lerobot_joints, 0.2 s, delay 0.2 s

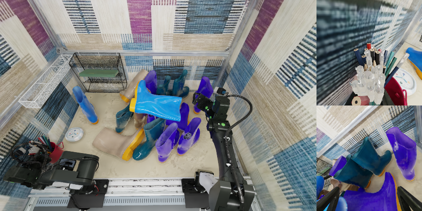R joints -10 61 55 -9 -17 32, 377 -319 320, 96 13 -26, -4 -82 -57, 93. L joints 89 59 17 17 51 6, 138 572 150, 79 55 -27, 61 -76 22, 28. Camera -133 -68 868, 64 -1 -77, -1 -100 1
{"right_j1.pos": -9.9, "right_j2.pos": 60.8, "right_j3.pos": 55.4, "right_j4.pos": -8.9, "right_j5.pos": -16.9, "right_j6.pos": 32.0, "right_grip.pos": 100, "left_j1.pos": 88.6, "left_j2.pos": 58.7, "left_j3.pos": 17.3, "left_j4.pos": 16.6, "left_j5.pos": 51.1, "left_j6.pos": 5.9, "left_grip.pos": 30}

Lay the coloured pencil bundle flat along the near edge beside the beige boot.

{"right_j1.pos": -9.9, "right_j2.pos": 60.8, "right_j3.pos": 55.4, "right_j4.pos": -8.9, "right_j5.pos": -16.9, "right_j6.pos": 32.0, "right_grip.pos": 100, "left_j1.pos": 88.3, "left_j2.pos": 53.9, "left_j3.pos": 21.7, "left_j4.pos": 7.6, "left_j5.pos": 50.7, "left_j6.pos": 6.3, "left_grip.pos": 23}
